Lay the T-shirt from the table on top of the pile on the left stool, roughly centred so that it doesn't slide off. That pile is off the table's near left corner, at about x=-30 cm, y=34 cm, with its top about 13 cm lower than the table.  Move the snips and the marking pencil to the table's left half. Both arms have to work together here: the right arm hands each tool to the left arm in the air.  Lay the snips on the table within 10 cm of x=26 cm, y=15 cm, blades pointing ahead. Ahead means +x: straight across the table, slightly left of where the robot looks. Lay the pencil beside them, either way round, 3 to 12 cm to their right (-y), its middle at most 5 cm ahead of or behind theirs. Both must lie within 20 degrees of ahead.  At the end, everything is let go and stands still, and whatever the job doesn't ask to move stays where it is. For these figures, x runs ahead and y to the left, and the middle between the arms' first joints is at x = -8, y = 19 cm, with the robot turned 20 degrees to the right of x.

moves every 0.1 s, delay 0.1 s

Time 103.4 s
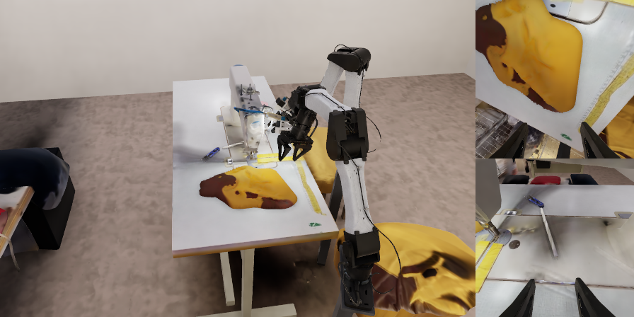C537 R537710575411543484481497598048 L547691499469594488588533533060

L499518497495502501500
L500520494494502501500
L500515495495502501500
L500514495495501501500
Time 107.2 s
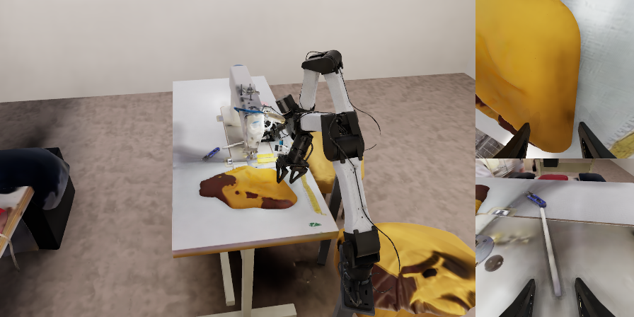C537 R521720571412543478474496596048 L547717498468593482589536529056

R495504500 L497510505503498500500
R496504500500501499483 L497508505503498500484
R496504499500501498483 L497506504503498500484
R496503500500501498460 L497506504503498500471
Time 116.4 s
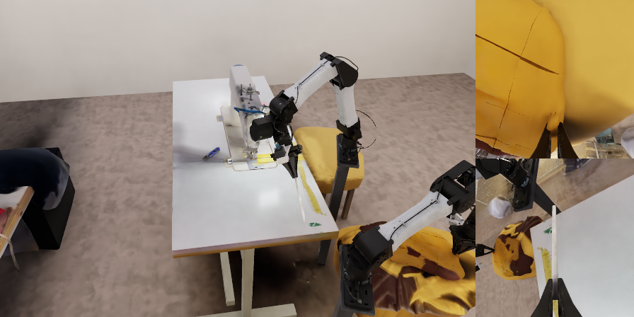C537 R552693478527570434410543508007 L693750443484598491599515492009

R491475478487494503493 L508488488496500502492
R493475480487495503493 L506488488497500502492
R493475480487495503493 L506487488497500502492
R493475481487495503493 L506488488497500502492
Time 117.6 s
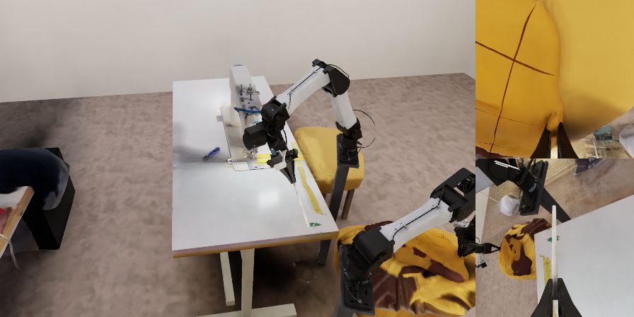C537 R550692471536566434412547499007 L698752442484598489599515491009

R495481492490499504493 L499487491
R498486495493500503493 L499488495
R498489498496500503493 L499490499
R499491500498500502493 L500491502
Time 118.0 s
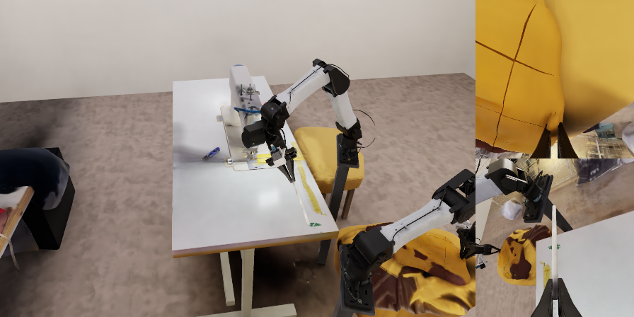C537 R549689469535562429411544495007 L697751439482598487598517490009

R500494501 L501492503
R500497502 L501492504
R500500502 L502493504
L502495504
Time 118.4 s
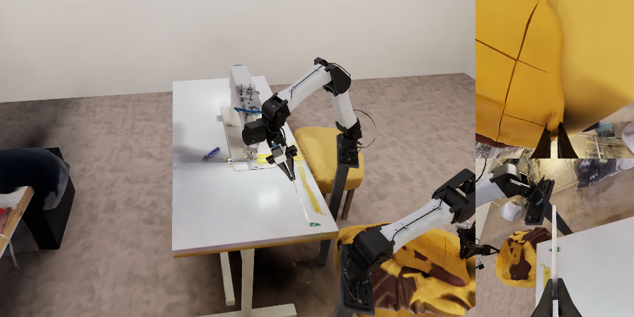C537 R549687469534561428410543493007 L697750438481597486598518491009

L503498503
L502501503
L502502502
L502502502
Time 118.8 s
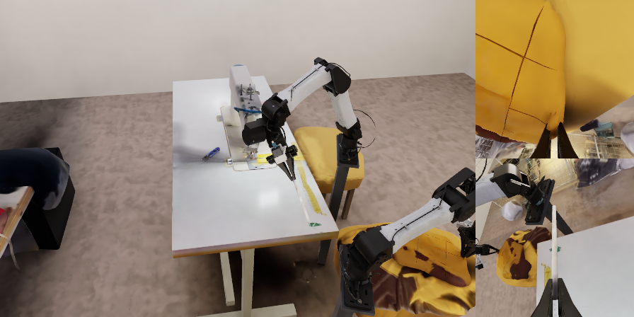C537 R549687469534561428410543493007 L697749439482597486598517491009

L502502502
L502502501
L502502501
L502502501
hold
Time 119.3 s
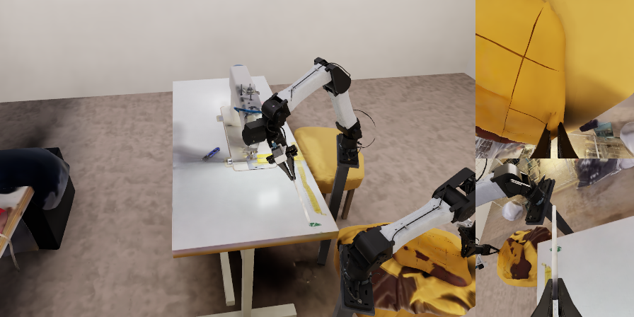C537 R549687469535561428410543493007 L697749439482598487598516491009

hold
hold
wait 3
L499501500500500501530
L499501500500500501530
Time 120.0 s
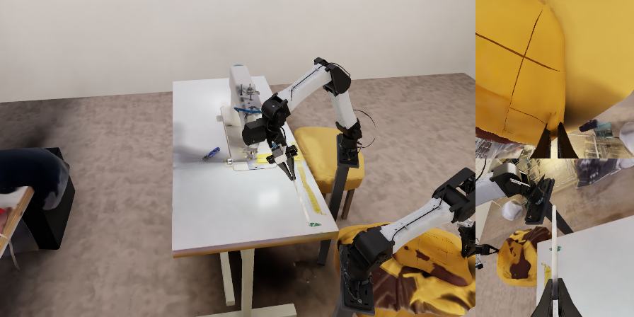C537 R549687469534561429410543494007 L698749439483598487598516491012

L499501500500500501523
hold
L498501499
L498502499
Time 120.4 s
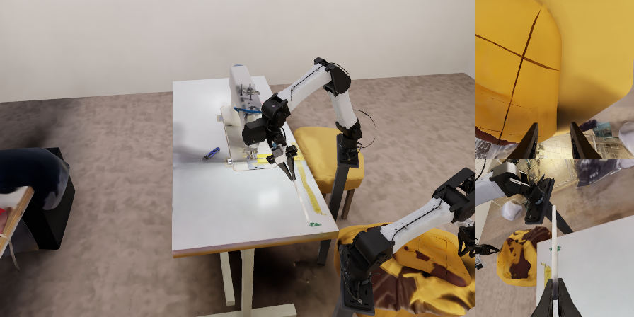C537 R549687469534561429410543494007 L698748439484598487598515491038

L497503499
L497486499
L496472499
L491452500
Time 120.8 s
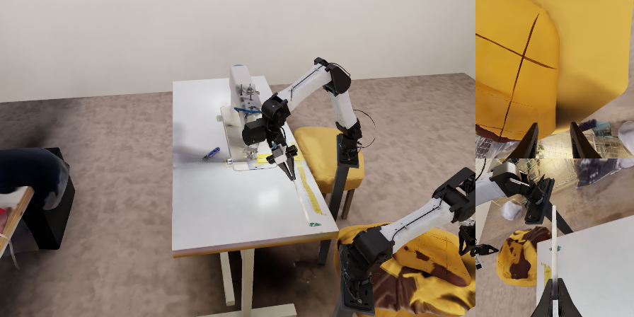C537 R549687469534561429410543494007 L698747439483598487598516491038

L489433502
L476426511500500500500
L462427520499499501500
L451447521500498505500
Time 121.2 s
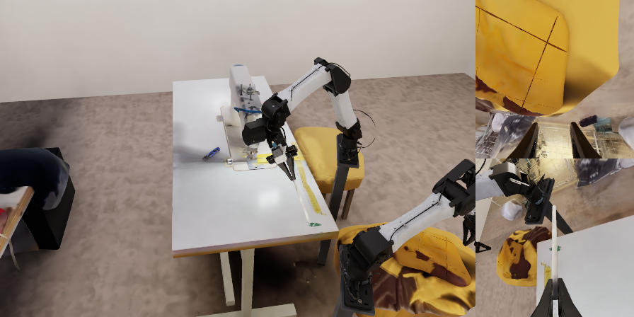C537 R549687469534561429410543494007 L695731439483598486598516491038

L448466519502498508500
L449478511503500511500
L462485506503501509500
L464482504505502508500
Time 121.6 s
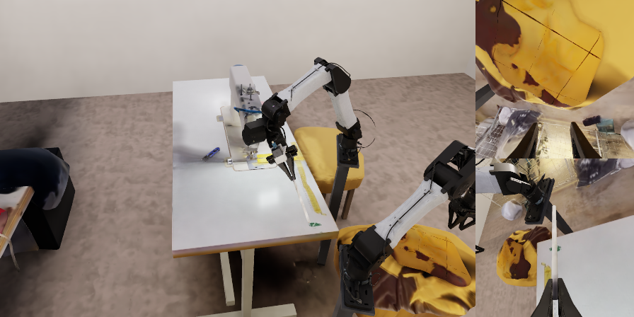C537 R549687469534561429410543494007 L681720445476596486597523494038

L461479505507501508500
L454477506508500510500
L464479509508500507500
L461481509509500508505
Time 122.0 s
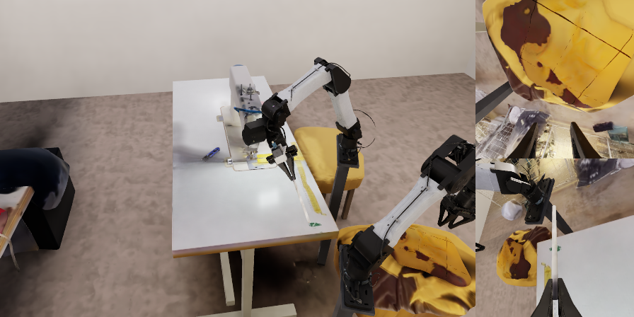C537 R549687469534561429410543494007 L670716444468594490595532494038

L457482507509499510505
L451481506509499511500
L461482507509499508500
L459482507509498509500
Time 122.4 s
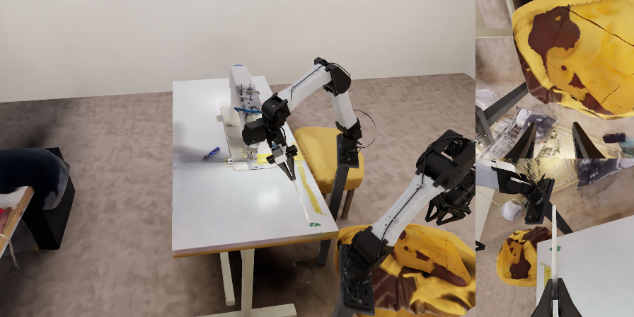C537 R549687469534561429410543494007 L658712445459591495591540495042

L457482506510498510500
L450481505510498512500
L458483505509498510500
L457481506509498510506
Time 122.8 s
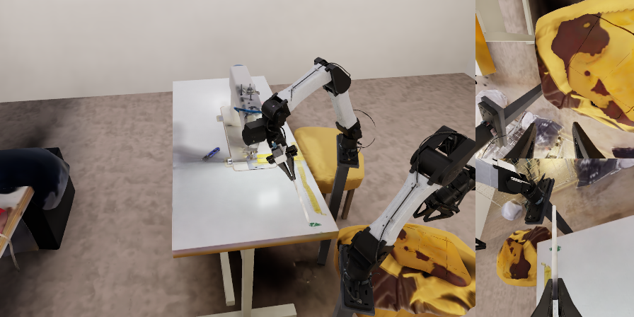C537 R549687469534561429410543494007 L647709445452588501588548498042

L455482505510498511506
L448481504510498513500
L457482504509498511500
L457482504509498511500
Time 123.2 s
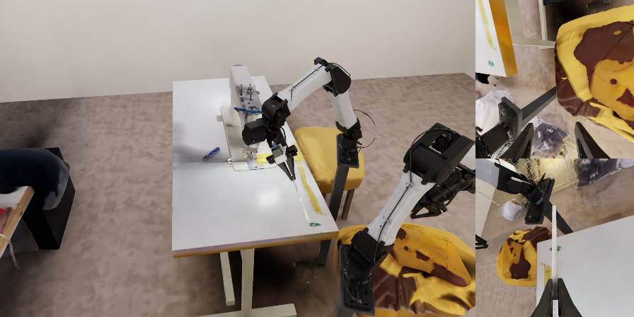C537 R549687469534561429410543494007 L635705446444583506583556502048

L454481504509499511500
L447480502510499513500
L456482503509499511500
L457481503509499511506
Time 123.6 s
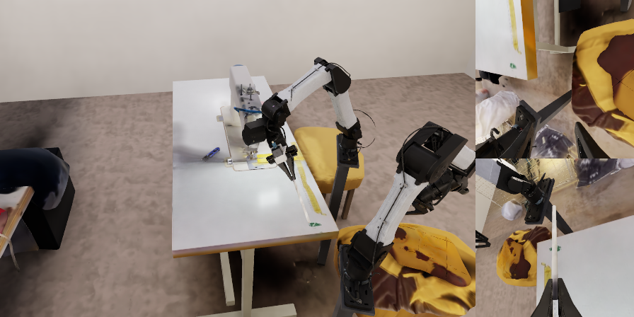C537 R549687469534561429410543494007 L623701446437577510578562506048

L454482503509499512506
L447481502509499514500
L456482502508499512500
L457481502509500512500
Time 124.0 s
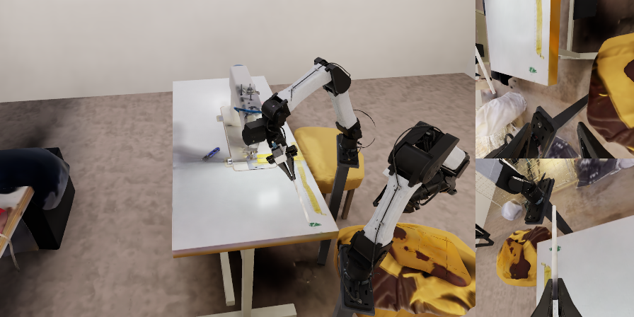C537 R549687469534561429410543494007 L611698446431571514572568511054

L455481502509500513500
L448480501510500514500
L457482501508500512500
L458482502508501512500
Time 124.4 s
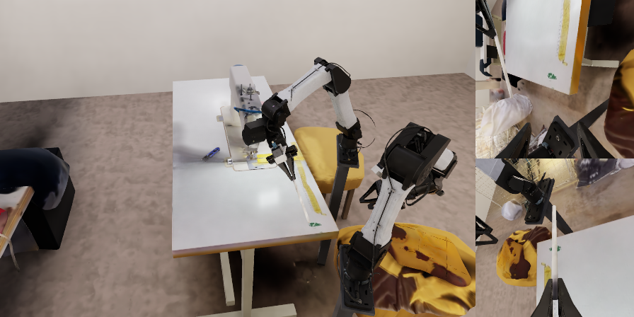C537 R549687469534561429410543494007 L599694447424563518565574516054

L456482502509501513500
L449481501509501515500
L459483501508501512500
L460485503507502512500
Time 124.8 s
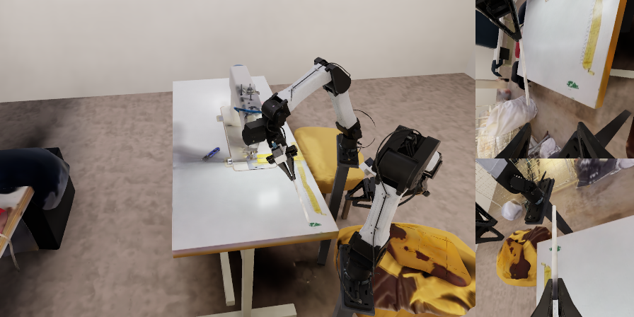C537 R549687469534561429410543494007 L586690446419555520558578523054

L461487504506503512500
L461490504505503511500
L468491506505504509500
L479493507505505507500
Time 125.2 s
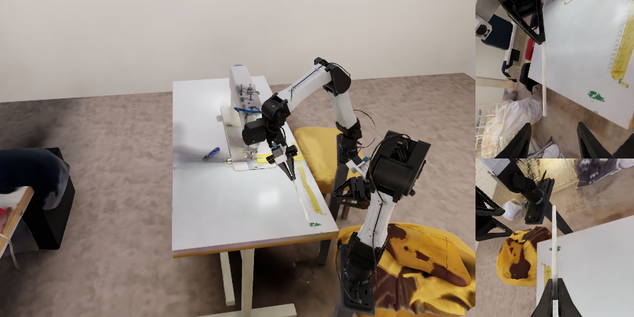C537 R549687469534561429410543494007 L574688446414547521551582527054

L483497508503504506500
L485501508503504505500
L485502507502503505500
L487502506502503504500
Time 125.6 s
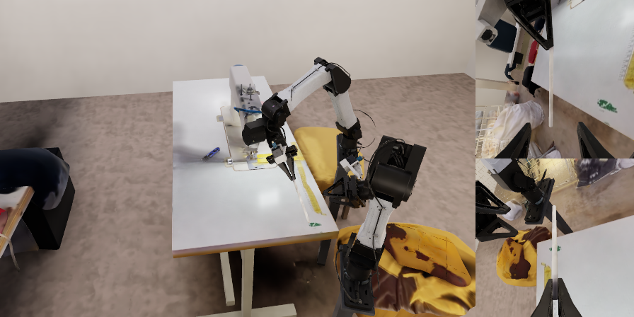C537 R549687469534561429410543494007 L569687447413544523549583528054

L488501507503503503500
L489502506503502503500
L489502505503502503500
L490502505502502504500
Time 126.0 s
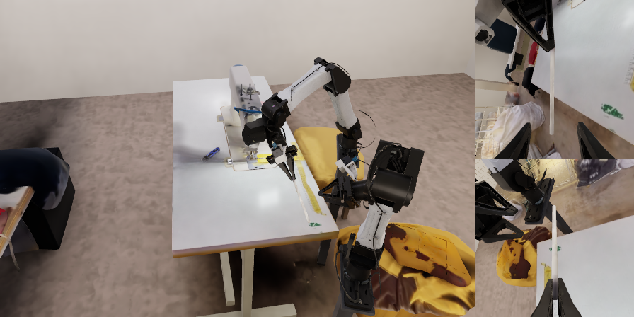C537 R549687469534561429410543494007 L566688448413544523549583527054

L492500504502502504500
L494499504503502503500
L496498503503502503500
L495498502503501503500
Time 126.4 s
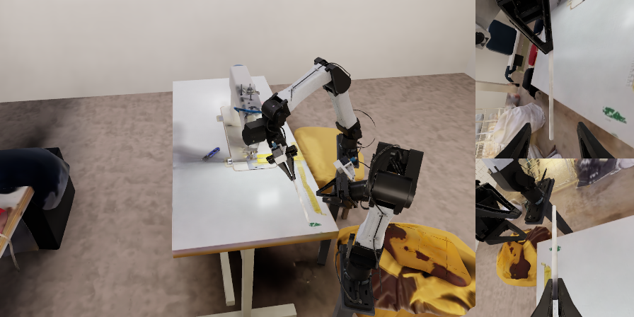C537 R549687469534561429410543494007 L565689449413544524549583526054

L495498501503500503500
L495498500503500503500
L497498500503500503500
L498498501
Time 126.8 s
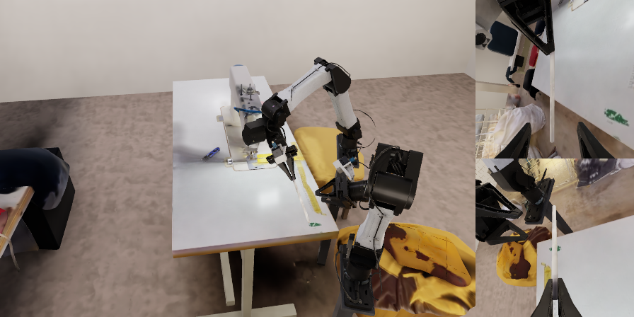C537 R549687469534561429410543494007 L564689449413542525548583527054

hold
hold
hold
hold
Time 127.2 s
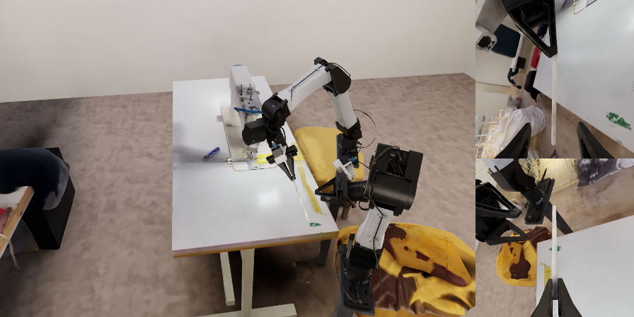C537 R549687469534561429410543494007 L564688450412540526547584528054

hold
L493504501499500499500
L487508503499501498500
L482509506
L482507512498504499500
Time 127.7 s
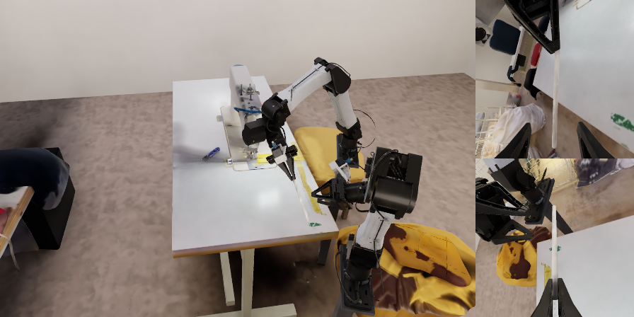C537 R549687469534561429410543494007 L560690449412541524547583530054

L490505514498505500500
L492505516498505500500
L494505516498505500500
L492505513499504500500
